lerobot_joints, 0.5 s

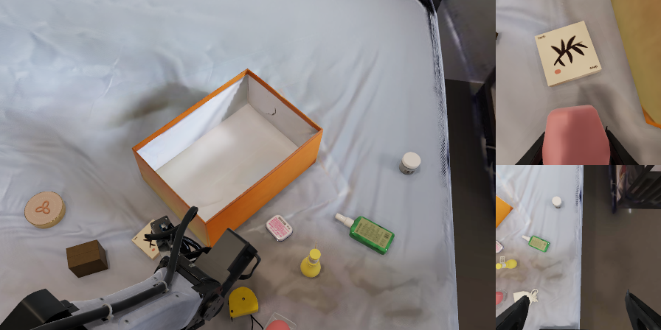R joints -13 77 100 -85 -6 -12, 276 -275 323, 48 0 -88, 2 -100 1, 92. L joints -28 78 25 -26 -32 -65, 222 215 17, 40 40 -83, 66 -75 -4, 51. Camera -13 50 815, 51 9 -85, 17 -98 0
{"right_j1.pos": -12.5, "right_j2.pos": 77.3, "right_j3.pos": 99.8, "right_j4.pos": -84.6, "right_j5.pos": -5.6, "right_j6.pos": -12.3, "right_grip.pos": 100, "left_j1.pos": -27.7, "left_j2.pos": 78.5, "left_j3.pos": 25.2, "left_j4.pos": -25.8, "left_j5.pos": -32.1, "left_j6.pos": -65.1, "left_grip.pos": 56}

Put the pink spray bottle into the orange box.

{"right_j1.pos": -12.5, "right_j2.pos": 77.3, "right_j3.pos": 99.8, "right_j4.pos": -84.6, "right_j5.pos": -5.6, "right_j6.pos": -12.3, "right_grip.pos": 100, "left_j1.pos": -25.5, "left_j2.pos": 65.8, "left_j3.pos": 49.7, "left_j4.pos": -56.7, "left_j5.pos": -28.2, "left_j6.pos": -57.6, "left_grip.pos": 31}
